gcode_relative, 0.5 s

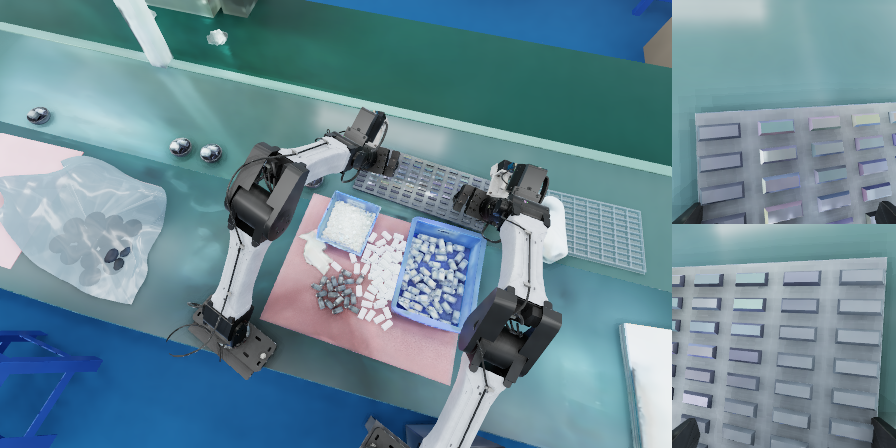R 593 -59 31, 41 38 -83, 32 -91 -26, 95. L 565 209 31, 61 -14 -78, 13 -95 28, 95. Camera 63 -7 798, 33 24 -91, 59 -81 0

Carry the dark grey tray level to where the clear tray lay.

T1 G91 G1 X0.0 Y2.0 Z48.2 A1.2 B-4.1 C0.4 S94.1
T2 G91 G1 X2.5 Y-4.2 Z48.5 A-0.5 B-4.8 C-0.7 S94.6
